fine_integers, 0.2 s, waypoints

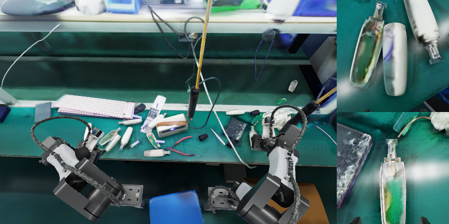R 241 -379 72, 55 -7 -83, -14 -99 0, 52. L 177 347 75, 49 -28 -82, -50 -87 -1, 43. Camera -80 12 836, 52 3 -85, 3 -100 -2
24132,-37905,7244,29615,-2018,9066,5221,17672,34671,7452,27716,-7489,8646,4314

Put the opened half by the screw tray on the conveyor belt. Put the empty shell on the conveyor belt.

24129,-37871,7217,29623,-1970,9104,5158,17570,34412,7473,27567,-7324,8604,4291
